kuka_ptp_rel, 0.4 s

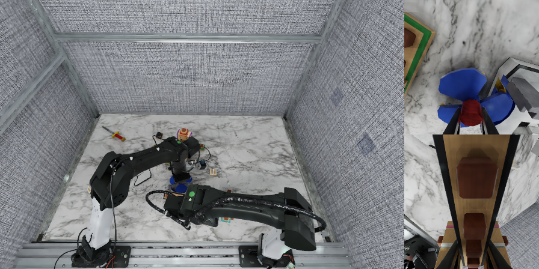R joints 76 89 72 -85 31 3, 140 -110 148, 44 -30 -84, 85 -17 51, 31. L joints -43 121 95 -64 0 28, 294 28 45, 0 0 -100, -95 -32 0, 24. Camera -128 -60 869, 64 -1 -77, 0 -100 1

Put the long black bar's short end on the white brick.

R: PTP_REL {A1 6.97, A2 4.16, A3 0.07, A4 -0.21, A5 6.89, A6 22.40}
R: GRIP(0.0)
L: PTP_REL {A1 0.01, A2 0.03, A3 0.05, A4 -0.05, A5 0.01, A6 0.00}
L: GRIP(0.0)
